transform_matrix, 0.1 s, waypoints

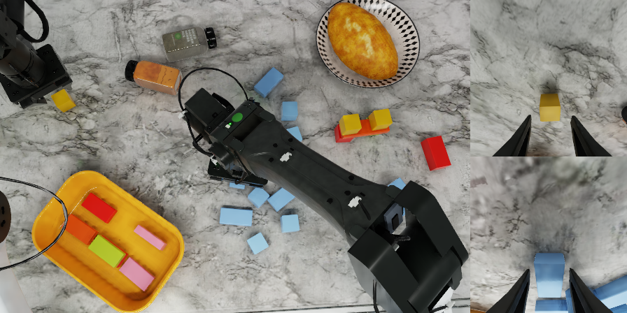R 311 -20 13, 0 1 -100, -24 -97 -1, 47. L 480 322 52, 6 -1 -100, 47 -88 4, 49. Camera 152 -3 749, 25 -1 -97, -6 -100 0
right matrix: 0.972 -0.236 0.000 0.311 -0.236 -0.972 0.005 -0.020 -0.001 -0.005 -1.000 0.013; gripper: 0.047
left matrix: 0.878 0.474 0.060 0.480 0.476 -0.879 -0.014 0.322 0.046 0.041 -0.998 0.052; gripper: 0.049

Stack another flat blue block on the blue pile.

right matrix: 0.973 -0.228 -0.029 0.307 -0.228 -0.973 -0.018 -0.025 -0.024 0.025 -0.999 0.003; gripper: 0.046
left matrix: 0.877 0.476 0.060 0.480 0.477 -0.879 -0.016 0.322 0.045 0.043 -0.998 0.053
